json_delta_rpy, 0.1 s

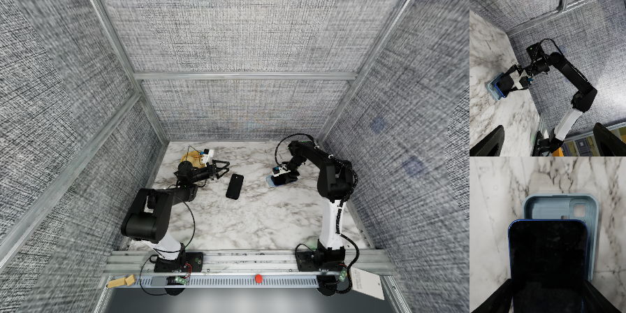R 406 -227 31, -13 28 -95, 96 28 -5, 71. L 352 99 220, 29 -96 5, -32 -5 95, 93. Camera -60 64 795, 64 0 -77, -1 -100 0

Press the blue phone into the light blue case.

{"right": {"position": {"x": -0.8, "y": 3.0, "z": -1.5}, "rotation": {"roll": 0.2, "pitch": -0.3, "yaw": 0.2}, "grip": 0.55}, "left": {"grip": 1.00}}
